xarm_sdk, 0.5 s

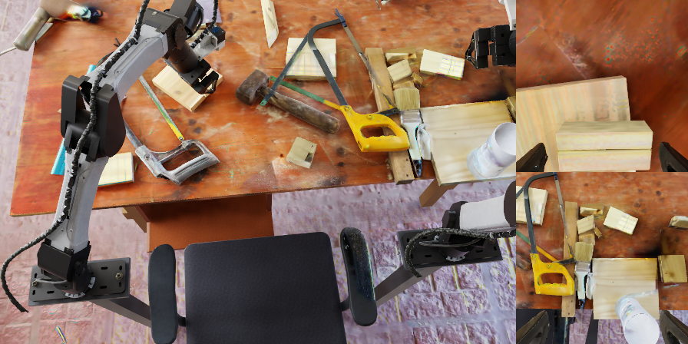R 270 -442 311, 49 1 -87, 2 -100 0, 93. L 464 122 45, 16 -21 -97, -78 -63 1, 93. Camera -223 21 983, 41 -2 -91, -9 -100 -2
right.set_servo_cartesian([270.0, -442.5, 310.7, -180.0, -29.1, 1.0])
right.set_gripper_position(850)
left.set_servo_cartesian([464.2, 121.7, 44.6, 179.6, -15.0, -50.7])
left.set_gripper_position(850)

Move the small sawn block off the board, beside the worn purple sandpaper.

left.set_servo_cartesian([463.4, 121.7, 37.0, 180.0, -14.5, -49.9])
